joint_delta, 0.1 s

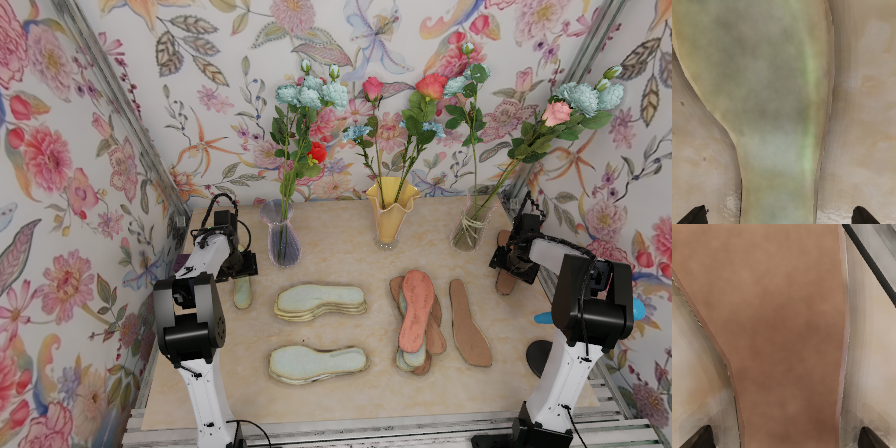R joints -16 120 80 -29 8 19, 446 -448 15, 31 -23 -92, -59 -81 1, 72. L joints 5 124 97 -51 -2 -5, 460 350 45, 22 6 -97, 19 -98 -1, 72. Camera -80 79 883, 65 -2 -76, -5 -100 -2

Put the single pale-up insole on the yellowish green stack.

R500500500500500500499 L509616687303516521501
